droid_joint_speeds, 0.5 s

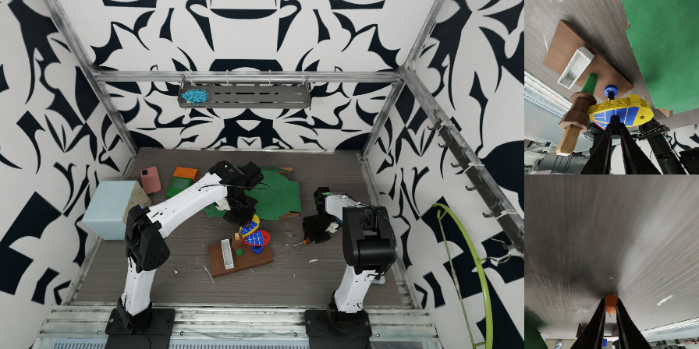R joints 3 105 59 -48 -14 72, 278 -244 16, -10 24 -96, -93 -36 1, 13. L joints -46 120 116 -83 11 -105, 266 -15 167, -10 -18 -98, 86 -51 0, 14. Camera -114 -63 914, 62 0 -78, 1 -100 1

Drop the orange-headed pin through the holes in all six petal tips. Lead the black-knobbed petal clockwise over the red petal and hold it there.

[0.00, 0.00, 0.00, 0.00, 0.00, 0.00, 0.91, -0.12, -0.07, -0.12, 0.07, -0.01, -0.12, 0.90]
